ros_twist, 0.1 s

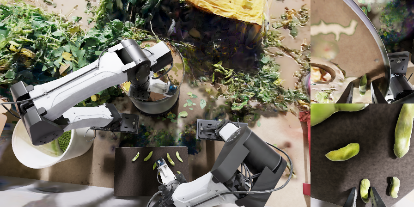R -225 -42 174, 1 0 -100, 57 -82 1, 23. L 110 96 331, -1 2 -100, -99 13 1, 29. Camera -71 5 927, 22 7 -97, 9 -99 -6

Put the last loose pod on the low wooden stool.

right_twist: {linear: {x: -0.002, y: 0.005, z: 0.087}, angular: {x: 0.01, y: 0.03, z: 0.01}}
right_gripper: {position: 0.023}
left_twist: {linear: {x: -0.002, y: -0.004, z: 0.001}, angular: {x: -0.04, y: 0.01, z: 0.05}}
left_gripper: {position: 0.009}
